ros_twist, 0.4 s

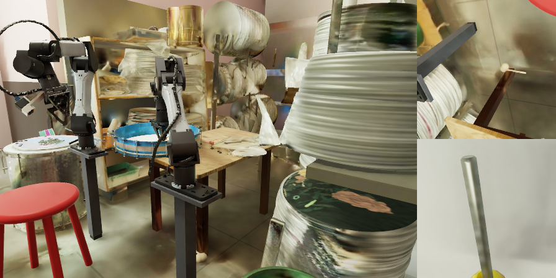R 257 111 56, 3 13 -99, 14 -98 -13, 15. L -151 101 199, 11 -46 -88, 21 88 -43, 93. Camera -487 -828 325, 73 64 -22, 66 -75 0

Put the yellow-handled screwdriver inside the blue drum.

right_twist: {linear: {x: -0.002, y: 0.001, z: -0.030}, angular: {x: 0.00, y: 0.02, z: -0.01}}
right_gripper: {position: 0.000}
left_twist: {linear: {x: 0.000, y: 0.000, z: 0.000}, angular: {x: 0.00, y: 0.00, z: 0.00}}
left_gripper: {position: 0.093}
